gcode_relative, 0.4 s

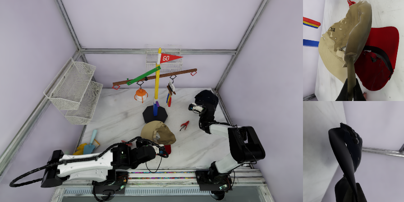R 435 -340 147, 88 -38 -30, 28 -9 95, 4. L 144 75 171, 66 -39 -64, -73 -14 -67, 6. Camera -130 74 885, 64 -2 -77, -1 -100 1

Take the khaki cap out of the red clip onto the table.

T1 G91 G1 X0.0 Y0.0 Z0.0 A0.0 B0.0 C0.0 S0.0
T2 G91 G1 X15.4 Y44.3 Z-10.3 A2.7 B-1.7 C2.6 S0.0
